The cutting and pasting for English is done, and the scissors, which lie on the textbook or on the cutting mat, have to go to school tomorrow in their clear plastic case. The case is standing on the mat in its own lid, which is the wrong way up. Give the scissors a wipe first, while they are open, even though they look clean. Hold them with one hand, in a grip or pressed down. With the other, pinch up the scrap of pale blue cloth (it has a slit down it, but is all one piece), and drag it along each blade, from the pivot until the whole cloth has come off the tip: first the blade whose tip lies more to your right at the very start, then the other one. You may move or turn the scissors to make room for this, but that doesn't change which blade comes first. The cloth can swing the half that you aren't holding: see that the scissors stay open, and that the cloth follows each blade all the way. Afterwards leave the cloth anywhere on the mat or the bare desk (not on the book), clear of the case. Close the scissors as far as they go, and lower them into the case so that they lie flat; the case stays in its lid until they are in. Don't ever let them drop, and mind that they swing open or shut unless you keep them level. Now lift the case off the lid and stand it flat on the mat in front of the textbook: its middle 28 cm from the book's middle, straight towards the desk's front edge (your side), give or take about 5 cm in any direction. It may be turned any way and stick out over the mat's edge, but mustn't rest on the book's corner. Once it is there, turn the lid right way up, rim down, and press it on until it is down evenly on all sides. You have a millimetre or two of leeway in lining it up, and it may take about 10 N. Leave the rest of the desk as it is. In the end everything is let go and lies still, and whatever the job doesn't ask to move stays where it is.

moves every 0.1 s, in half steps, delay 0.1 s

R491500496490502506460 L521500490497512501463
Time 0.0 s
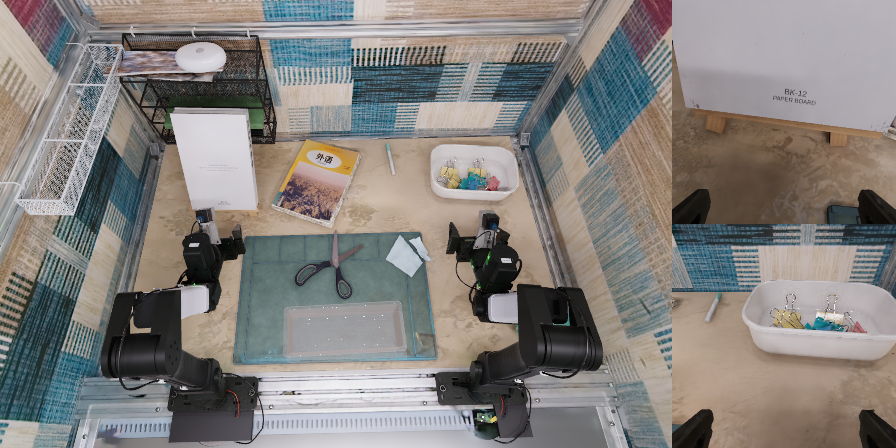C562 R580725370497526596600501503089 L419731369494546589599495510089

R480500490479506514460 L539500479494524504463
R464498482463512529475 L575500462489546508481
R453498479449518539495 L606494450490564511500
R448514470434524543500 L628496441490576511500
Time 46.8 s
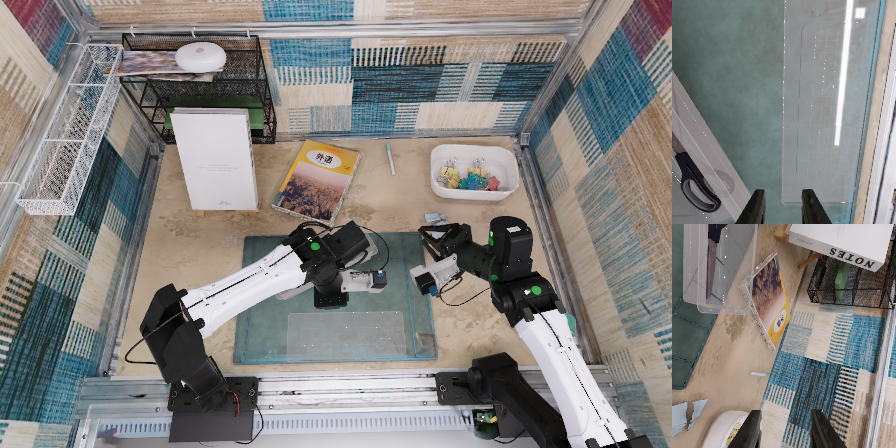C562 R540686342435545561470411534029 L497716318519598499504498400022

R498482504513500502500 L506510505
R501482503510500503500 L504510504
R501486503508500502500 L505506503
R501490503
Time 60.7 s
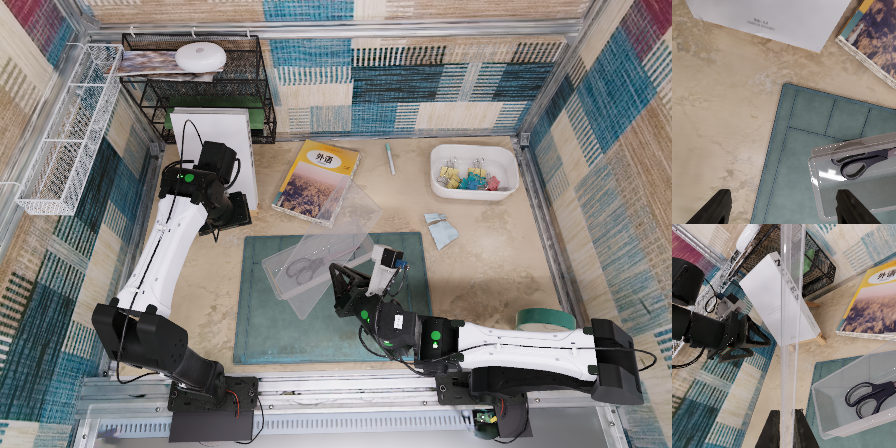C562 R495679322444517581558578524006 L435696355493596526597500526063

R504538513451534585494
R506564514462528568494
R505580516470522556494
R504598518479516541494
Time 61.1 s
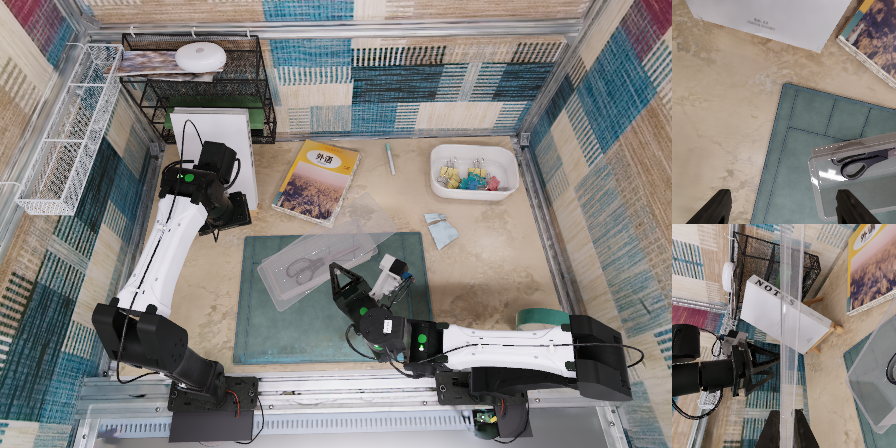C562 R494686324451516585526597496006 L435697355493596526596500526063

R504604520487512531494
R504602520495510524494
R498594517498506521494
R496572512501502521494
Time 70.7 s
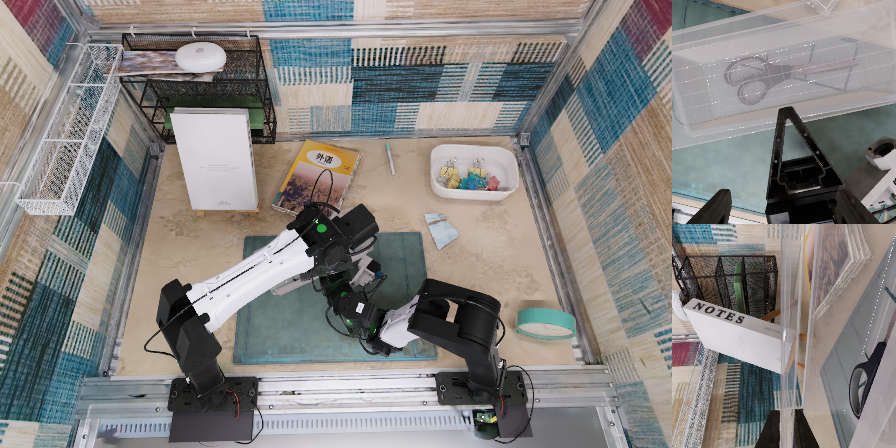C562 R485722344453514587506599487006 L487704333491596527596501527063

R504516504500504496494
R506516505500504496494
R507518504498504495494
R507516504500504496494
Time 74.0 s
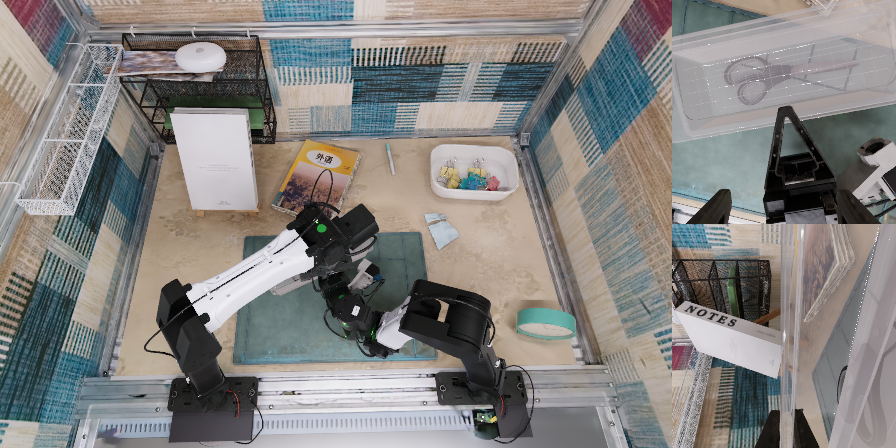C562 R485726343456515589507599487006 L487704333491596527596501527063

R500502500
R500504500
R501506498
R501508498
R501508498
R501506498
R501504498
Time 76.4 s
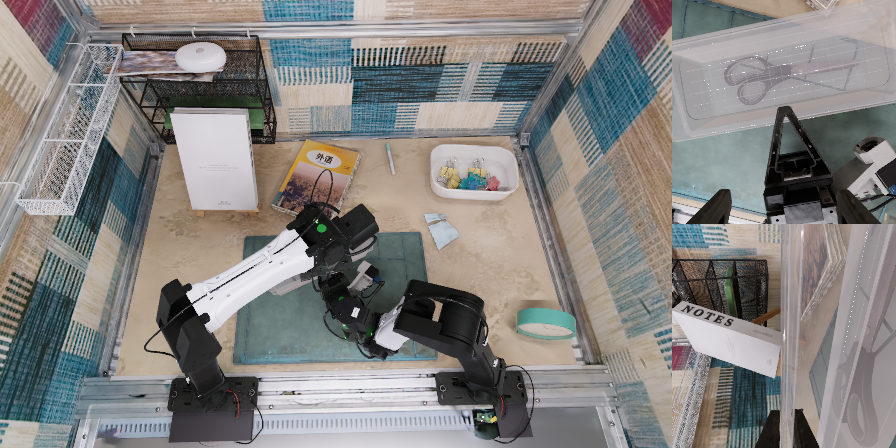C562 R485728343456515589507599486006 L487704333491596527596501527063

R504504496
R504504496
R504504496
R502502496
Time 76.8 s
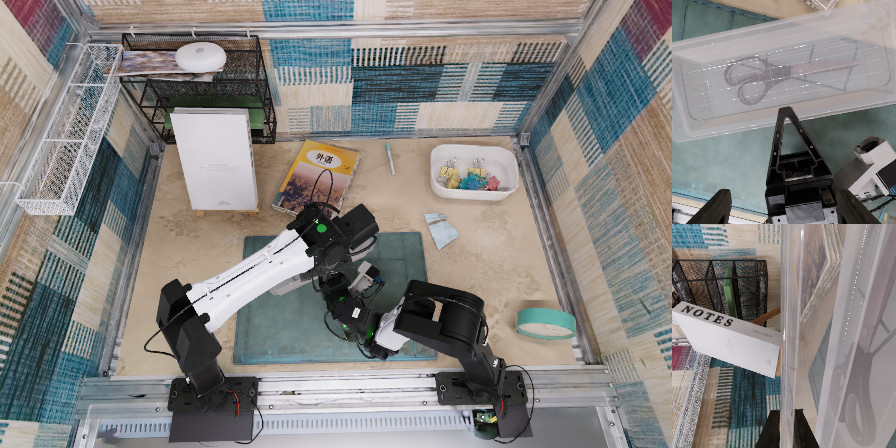C562 R485728343456515588507599486006 L487704333491596527596501527063

hold
hold
L496514513496496498506
L490528529492492498506
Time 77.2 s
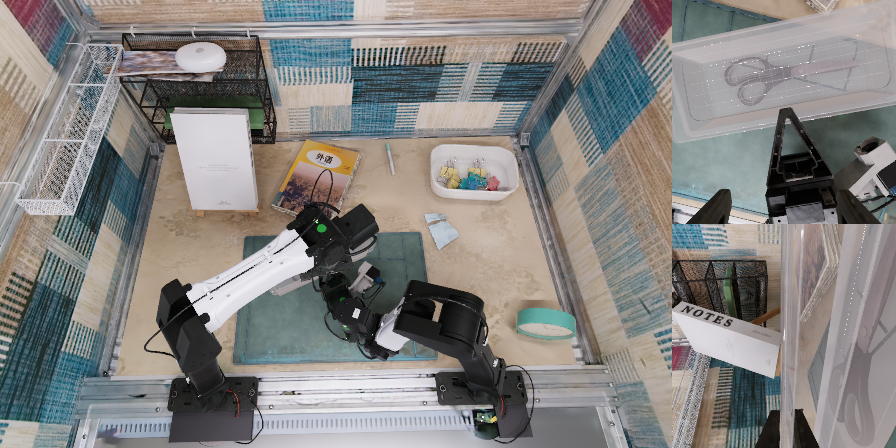C562 R485728343456515589507599486006 L488704333491596527596501527064

L483556556485486495500
L475580577479480494500
L475590586476480490500
L481590582475482487500
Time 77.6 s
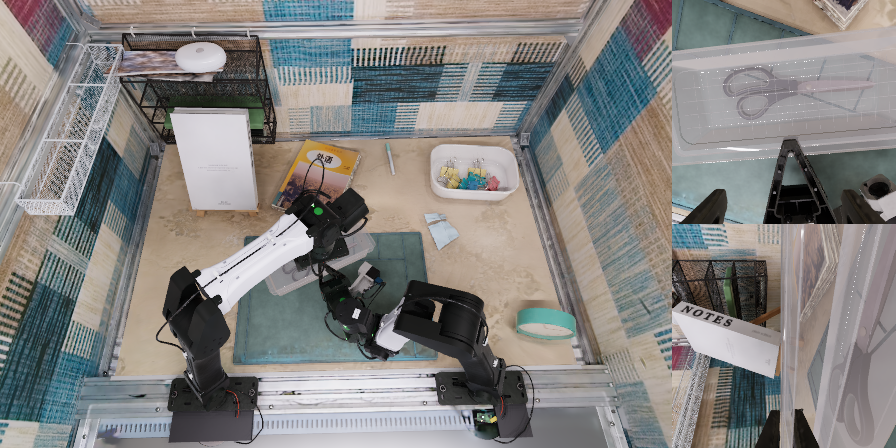C562 R485728343456515589507599486006 L484712342490598519593502537068

L494576562482488487500
L504560545490494488500
L513540524496500489500
L514534512499502493500
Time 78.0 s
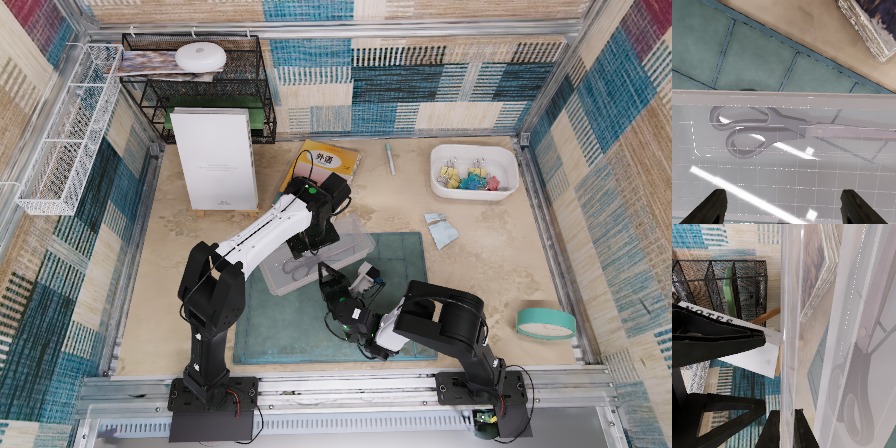C562 R485728343456515589507599486006 L480725352492599508589503545068

L507530504
L502528501
L502520501
L500512500
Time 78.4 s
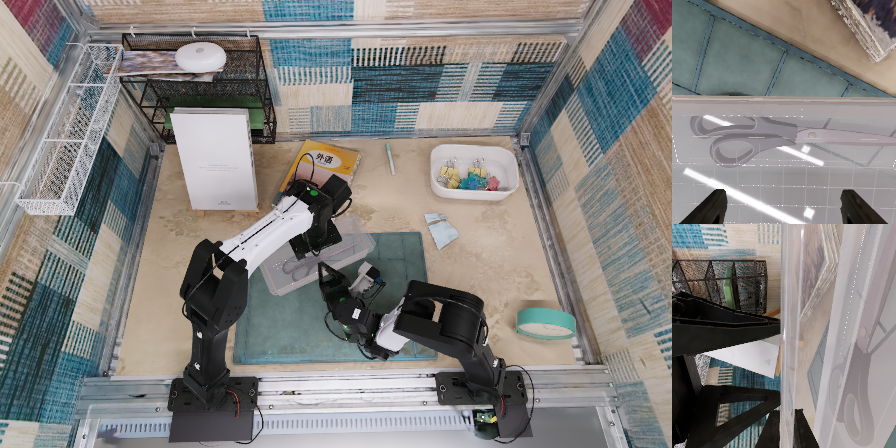C562 R485728343456515589507599486006 L481728353495600508589501545068

L499512497
L497512496
L497512496
L497512496
L497512496
L499512497
R500500500500500500514 L500512496
R500500500500500500507 L500514496
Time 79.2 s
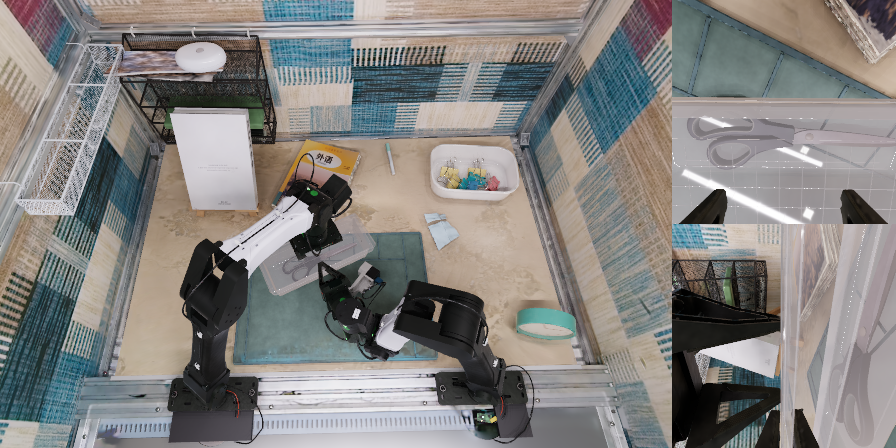C562 R485728343456515589507599486007 L482729353495600509589500545068

R502500496499500502505 L498514495
R503494495 L500508496
R506492487 L500510496
R511492479 L498512495
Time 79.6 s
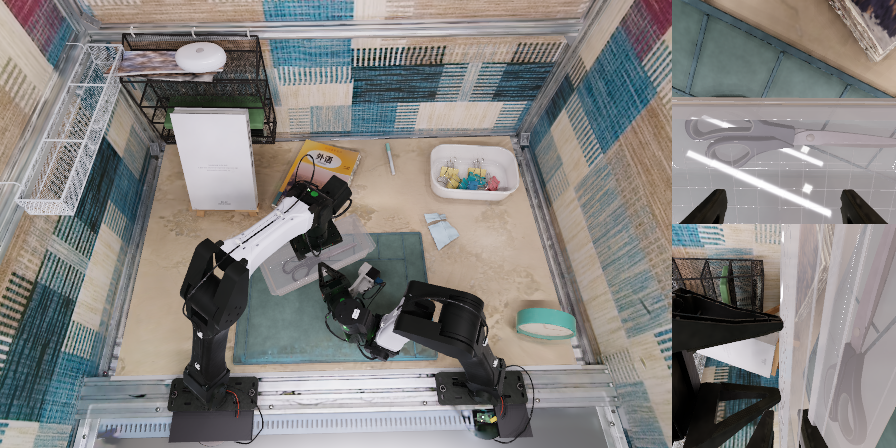C562 R485729342456517588509599486014 L482729353495600508590501545068

R513492473 L498514495
R513490473 L499514493
R519486467 L497516492
R521478462503502508500 L499514493
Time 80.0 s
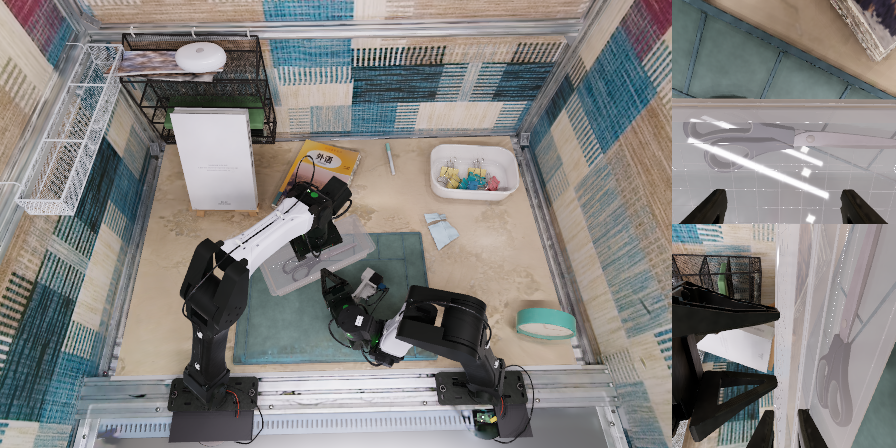C562 R487730337455518588511598486014 L482730353495600508590501545068

R522468469504504511500 L500508496
R521470477501506512500 L500508496
R513474491501508512500 L500508496
R509480500501508512500 L500508496
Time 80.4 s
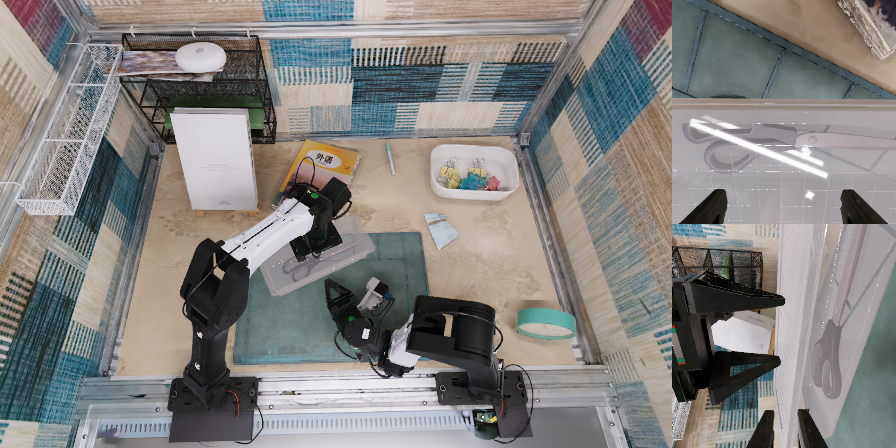C562 R490728331454517587512598487014 L481731353495600508590501545068

R506490505500508509500 L498508495
R506494505498506508500 L498508495
R504494504498504508500 L499508493
R504494504498504508500 L498508495
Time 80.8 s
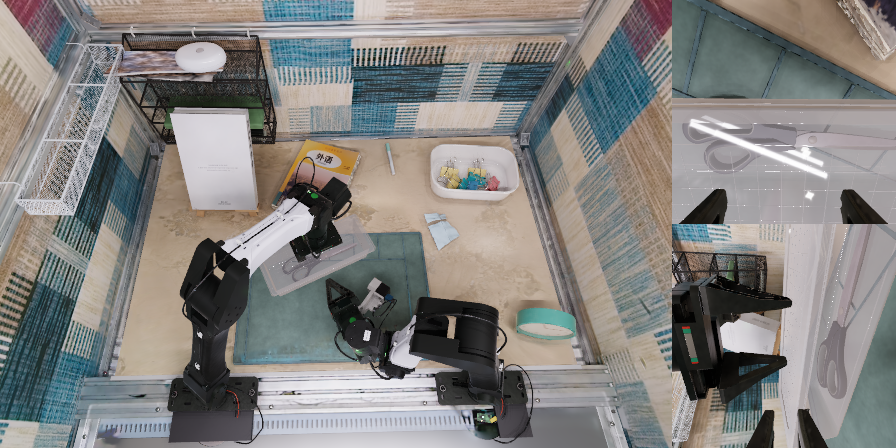C562 R490727331455516588511599487014 L481731353495600508590501545068

R503494504498504508500 L500508496
R503494504499502506500 L500508496
R501494503 L500508496
R501494503 L500508496
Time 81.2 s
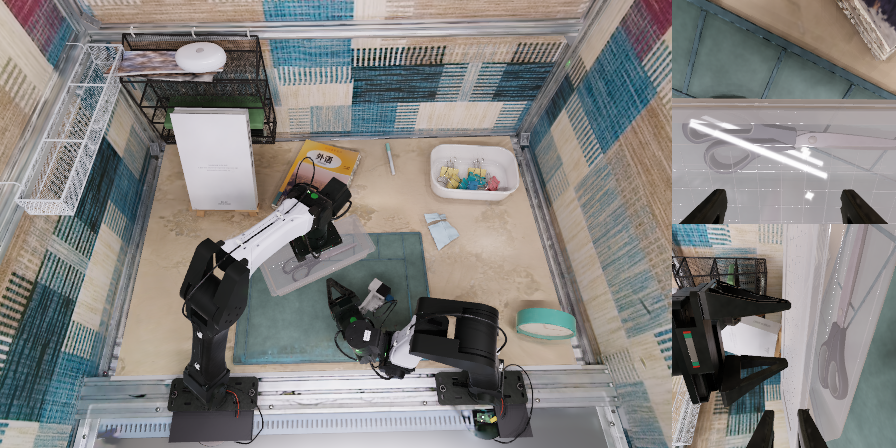C562 R491727331456516588509599486014 L481731353495600508590501545068

R501494503 L500508496
R501496503 L500508496
L500508496
L500508496
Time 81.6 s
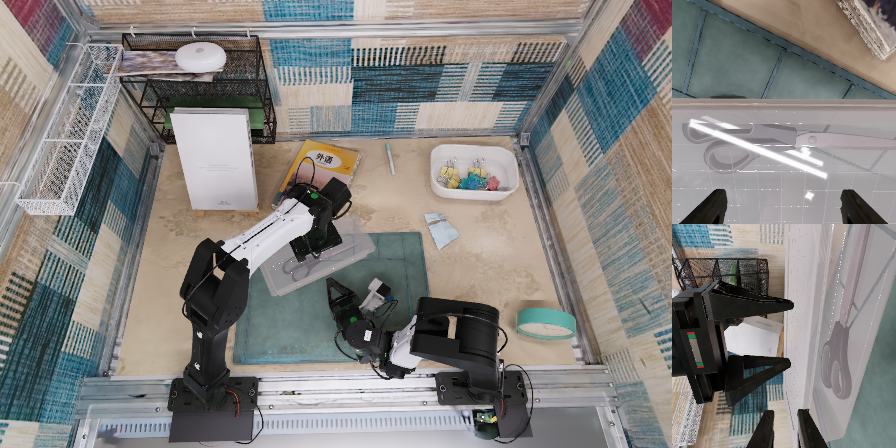C562 R491726331456515588507599486014 L481731353495600508590501545068

L500508496
L500508496
R505490485500500500540 L500514496
R513478470500500500540 L501518494
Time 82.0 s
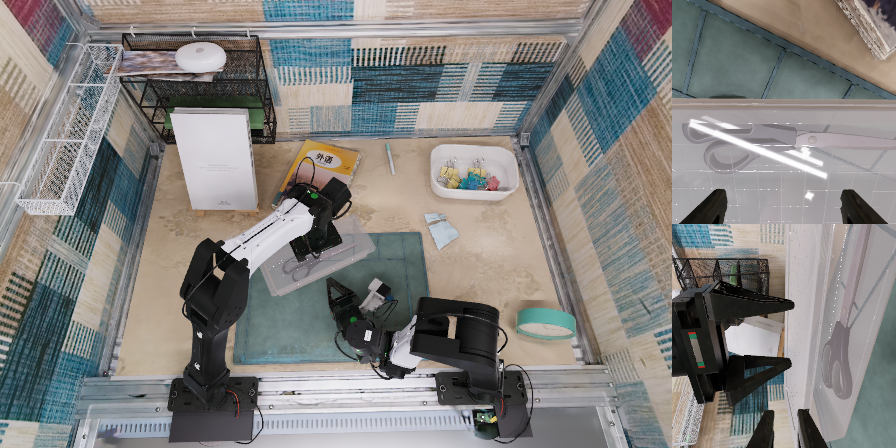C562 R491726331456515588507599486023 L481731353495600508590501545068

R529460447501500498540 L499526493
R537450427500502496535 L500536491
R538460432499504493525 L500536491
R538476447498506490508 L500536491
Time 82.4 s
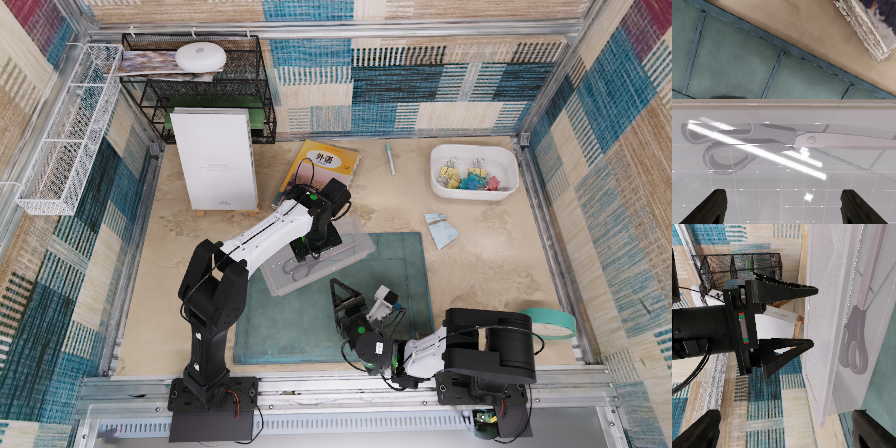C562 R494716322452512587502599488083 L481731353496599509590500544068

R530508475499508484500 L500538491
R522524491498508481500 L500538491495498502500
R513528500499506484500 L500524491495498502500
R507522499499504488500 L500510491494498504500
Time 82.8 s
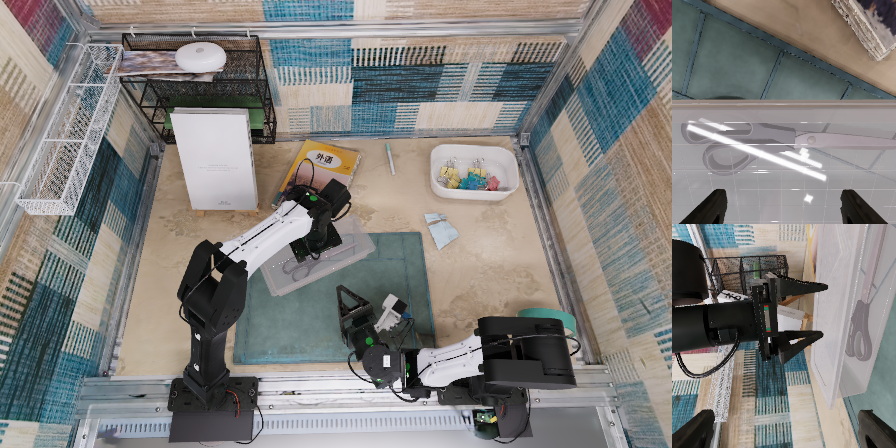C562 R497712317454513588502599487087 L481731353496599510590499544068

R505516498500502491500 L499484488494500504500
R504516497500502491500 L502458487
R502514496500500491500 L505428471502506505500
R501512498501500494500 L511398461511512505500
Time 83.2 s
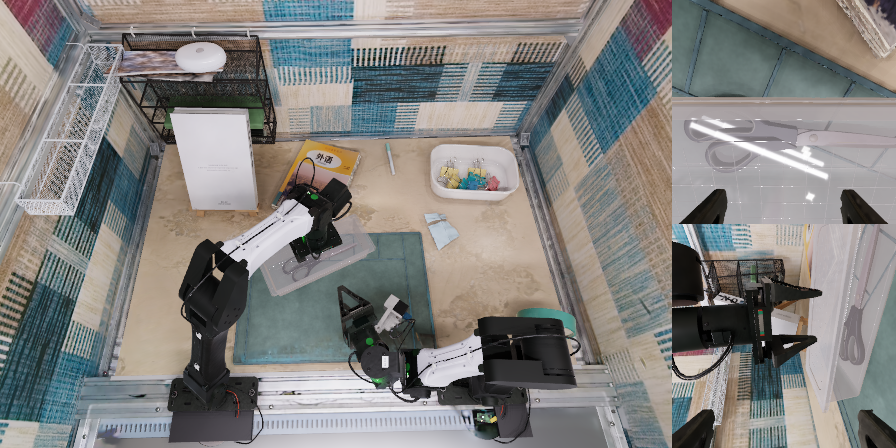C562 R498714317455514588505599487087 L482730352495600508590501544068

R500508500 L515374438522520509500
R500506500 L513348426533526510500
L505350436535522506500
L496370451532516507500
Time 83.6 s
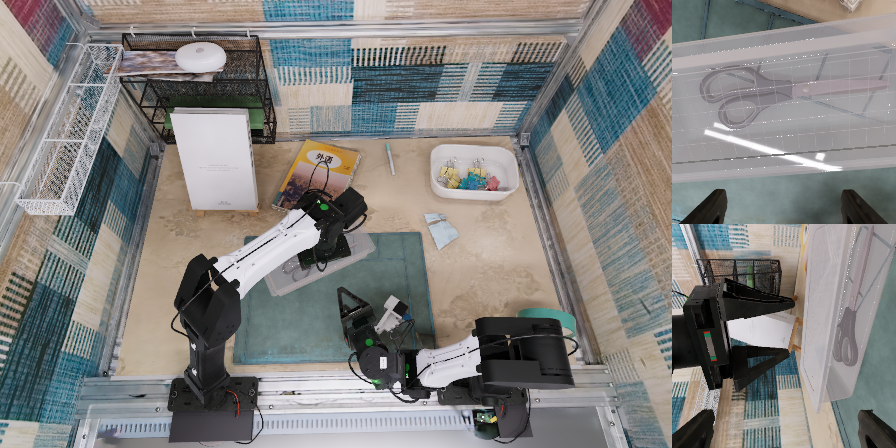C562 R498715317456515588507599487087 L487717341493599515595502531068

L484414479523504507500
L479446496515498505500
L480460504513494502500
L484460505512494499500
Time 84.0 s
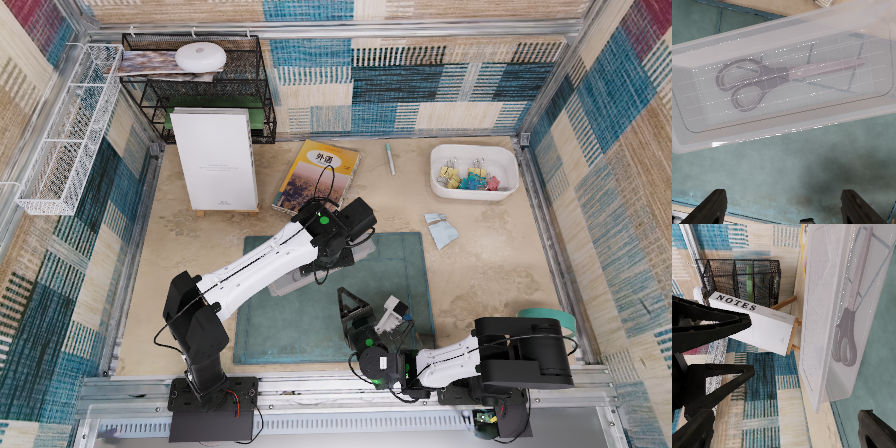C562 R498715317456515588507599487087 L488709336491597522597503524068

L487460504512496499500
L487460504512496499500
L491462504511496496500
L494470504509496496500
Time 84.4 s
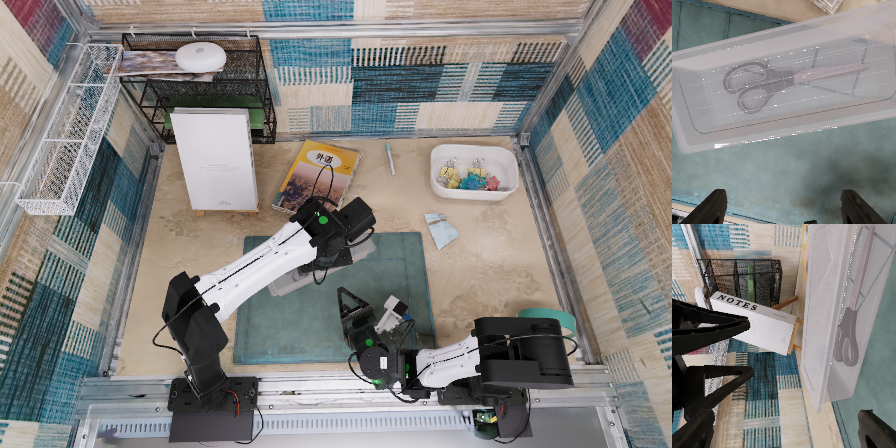C562 R498715317456514589507599487087 L486707337490597524597504526068

L496484503
hold
L502504501
L504504500
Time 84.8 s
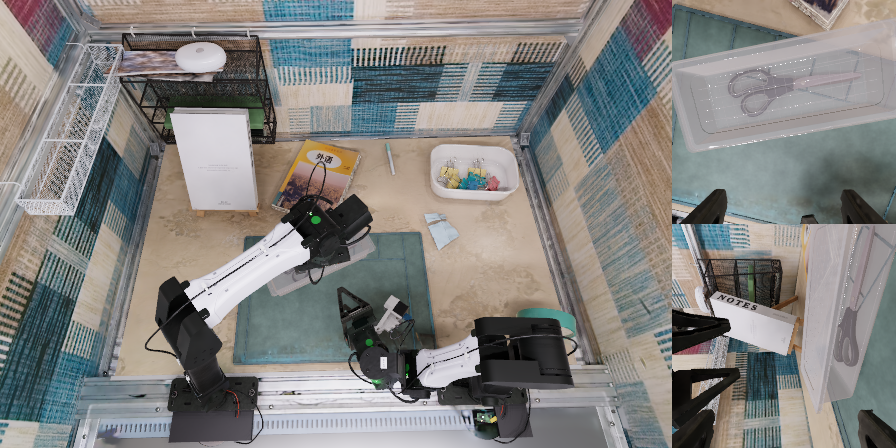C562 R498715317456514589507599487087 L485703337491596527596501527068

L504504502
L504504502
L503506499
L503506499
L503506499
L503506499
L503506499
L503506499
L503506499
L502504501
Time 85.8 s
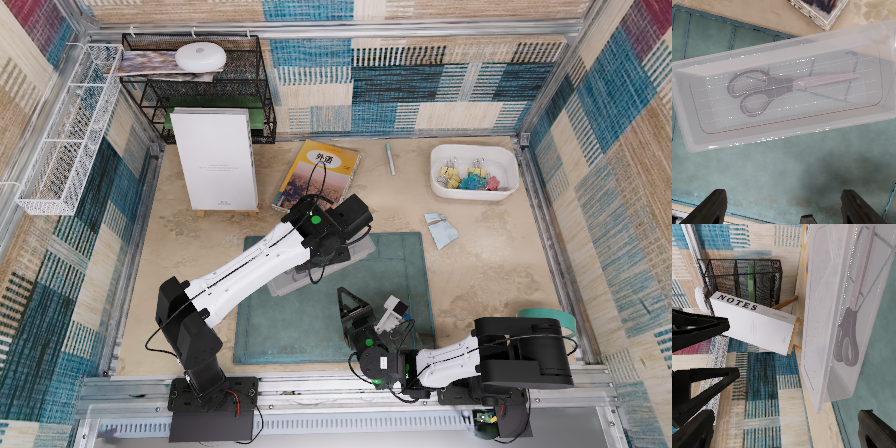C562 R498715317456514589507599487087 L486703337491596527596501527068

L500502500
L501502498
hold
hold
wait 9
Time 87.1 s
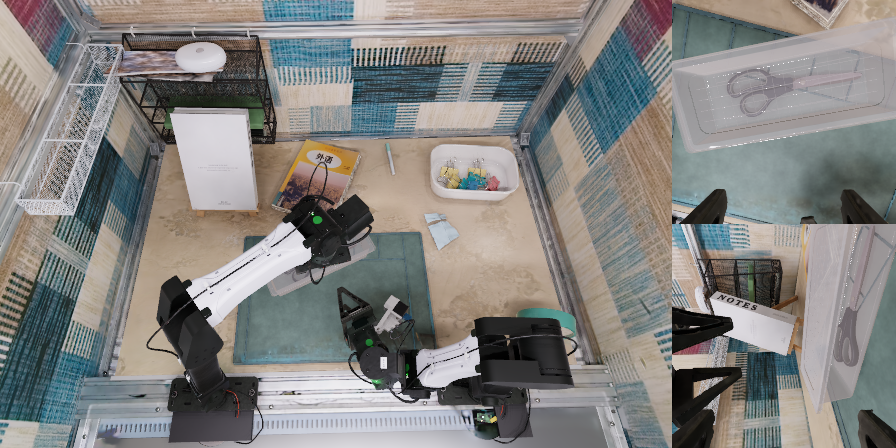C562 R498715317456514589507599487087 L486704337491596527596501527068

hold
hold
hold
hold
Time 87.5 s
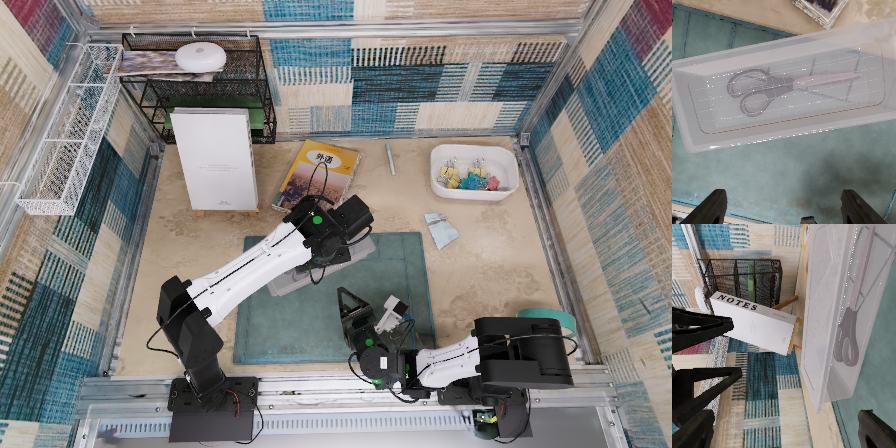C562 R498715317456514589507599487087 L486704337491596527596501527068

done
